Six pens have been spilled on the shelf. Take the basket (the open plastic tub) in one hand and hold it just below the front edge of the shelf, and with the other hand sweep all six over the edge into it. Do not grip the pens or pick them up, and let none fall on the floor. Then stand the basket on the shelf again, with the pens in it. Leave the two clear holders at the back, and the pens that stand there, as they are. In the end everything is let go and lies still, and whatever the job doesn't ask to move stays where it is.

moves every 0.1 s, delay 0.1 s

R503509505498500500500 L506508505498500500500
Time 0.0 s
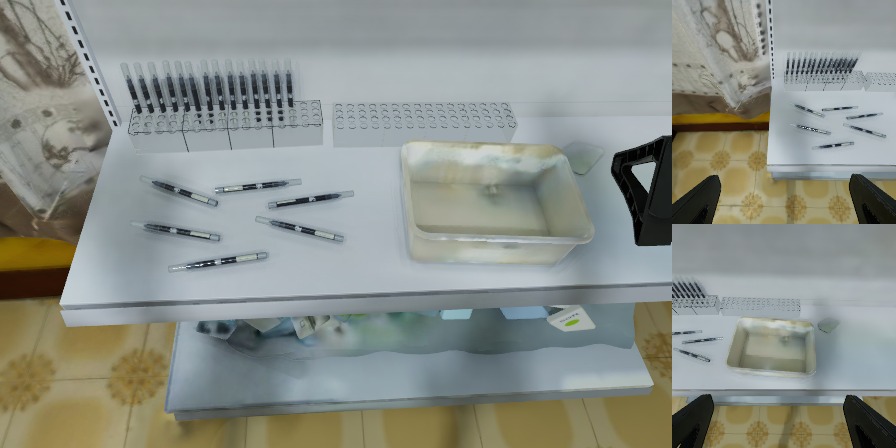C553 R565560316495552585600501505092 L429564307495556583600499507093

R506517511495500501500 L511516511496500500500
R510528518492500501493 L516525517494499500493
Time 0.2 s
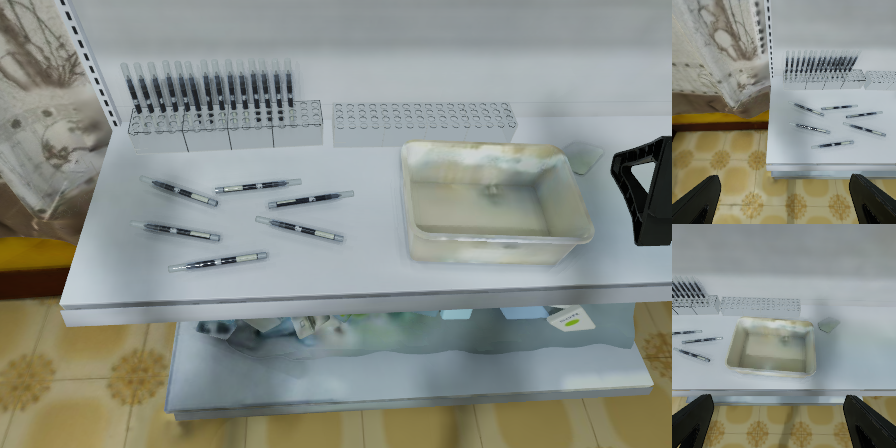C553 R566561316495553585600501505092 L430565307496556582600499506093

R513535523491500502493 L516528520493497499493
R513536523491499502500 L516532521491496499500
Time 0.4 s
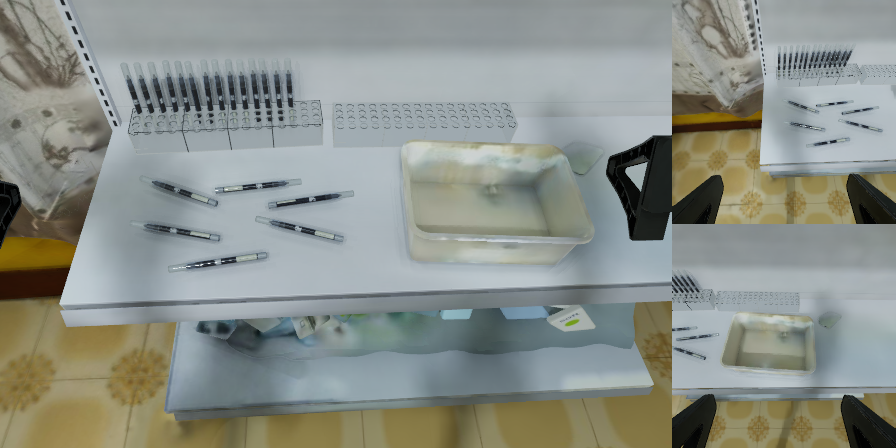C553 R567564318495556583600502504089 L433567309497558582600500504089

R513535524490499502494 L516530522491495500495
R512531525491498502494 L516528522492495500495
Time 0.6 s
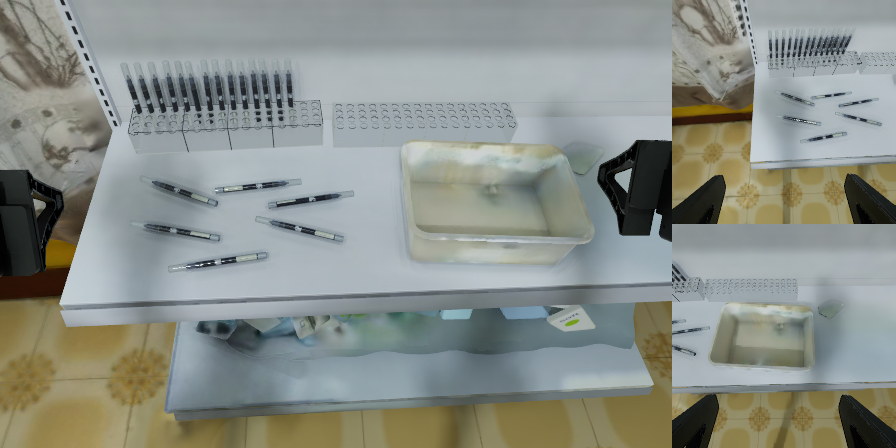C553 R570574324496563577600504503084 L438575314499565576600499502085

R512529526492498503500 L516525523493494500500
R513525528493499503495 L517526524493494500494
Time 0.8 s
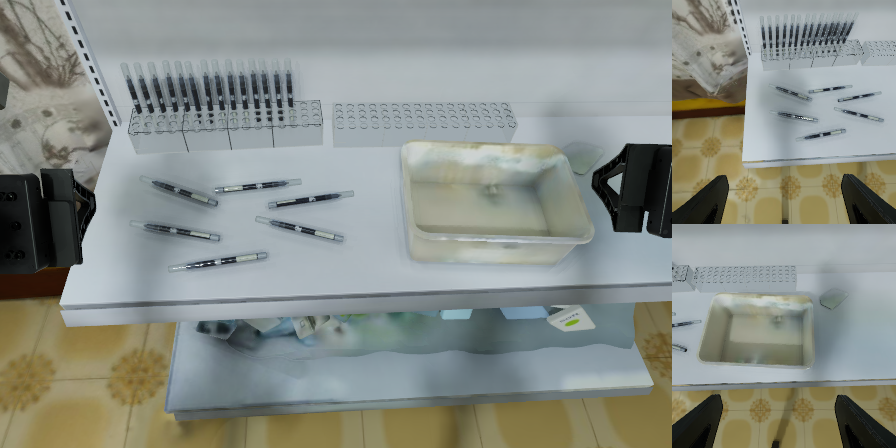C553 R573580328495569573600505502080 L442580318499569573600500502082

R513520531494499503495 L519525525493495500494
R514514533495499503500 L519521526493495500500
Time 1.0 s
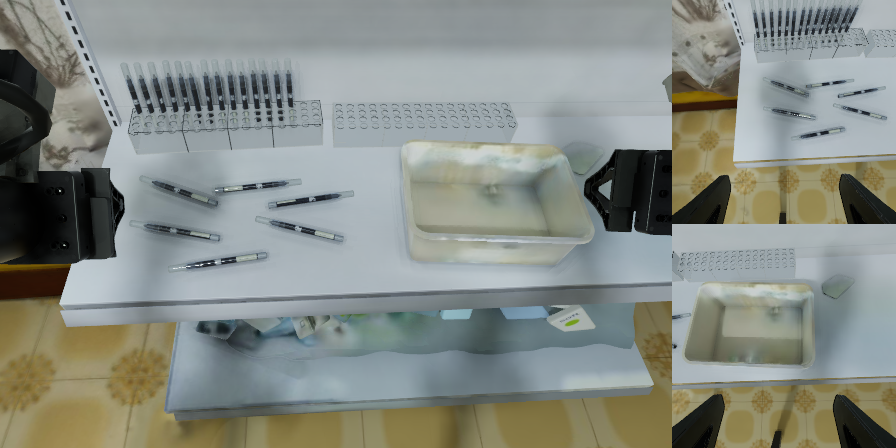C553 R575588332494574567600508501077 L445586321498573568600500503077

R516510536495499503494 L520516528494496500495
R517509537495499503494 L522508533497496500495
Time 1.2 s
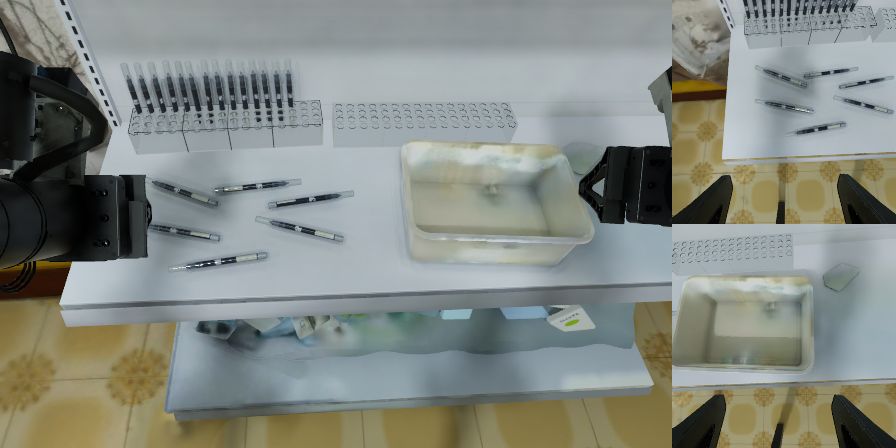C553 R577592337493577563600509500074 L449593324497578562600501503075

R516511537495499503500 L523505534498496499500
R515512536495499503495 L524504536498496499495
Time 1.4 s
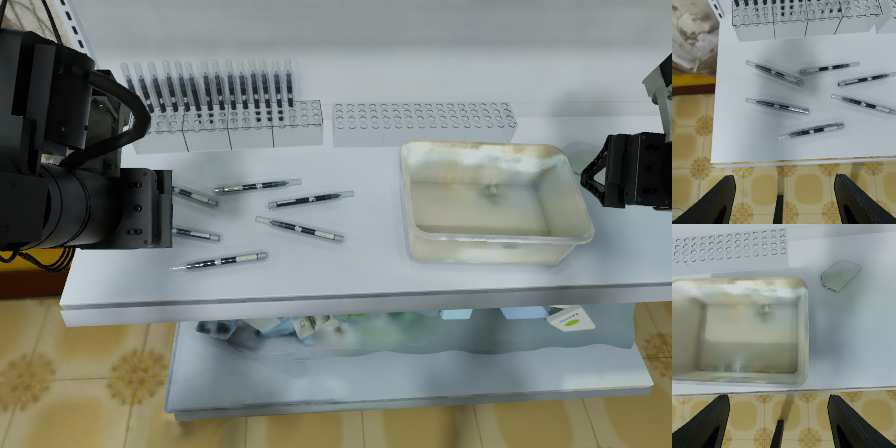C553 R580596342492580559599511499070 L453596329497581558600502503072

R515512536495499504495 L525504536497497499495
R516511536495500504500 L525504534497497499500
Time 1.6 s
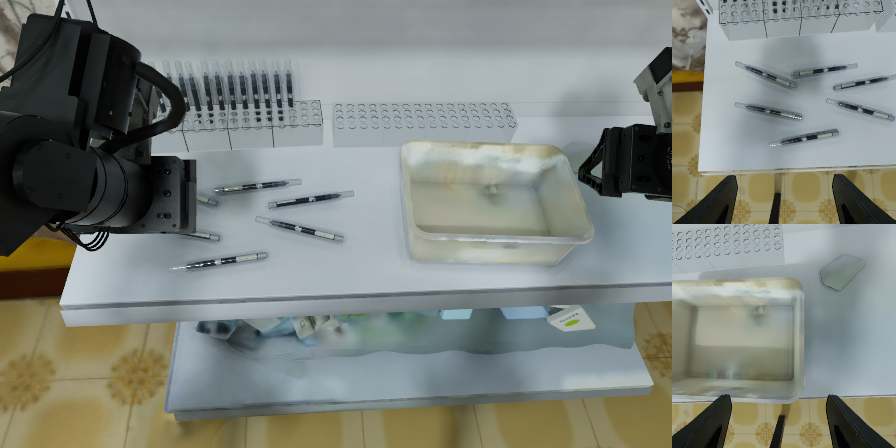C553 R582599346491583556599512499067 L456599333497583556600502504069

R512505526498500503500 L517500524499497499500
R507505520500499502500 L515499522499497499500
